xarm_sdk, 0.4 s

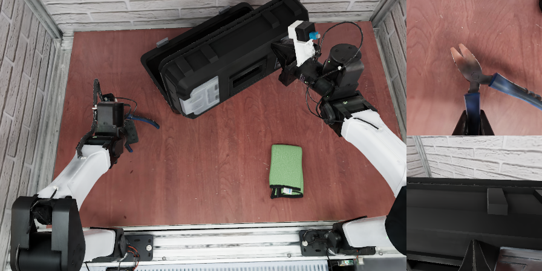R 461 -132 283, 77 61 -19, 62 -79 -2, 0. L 341 303 58, 51 12 -85, 22 -98 -1, 13. Camera 10 50 915, 33 1 -94, -3 -100 -2
right.set_servo_cartesian([460.5, -132.1, 282.9, -175.1, -79.2, 33.3])
right.set_gripper_position(0)
left.set_servo_cartesian([340.8, 303.3, 58.1, -179.5, -31.4, 12.4])
left.set_gripper_position(121)

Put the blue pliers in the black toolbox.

right.set_servo_cartesian([460.6, -132.1, 283.0, -175.1, -79.3, 33.2])
left.set_servo_cartesian([375.4, 318.5, 104.2, -177.3, -33.0, -3.2])
left.set_gripper_position(0)
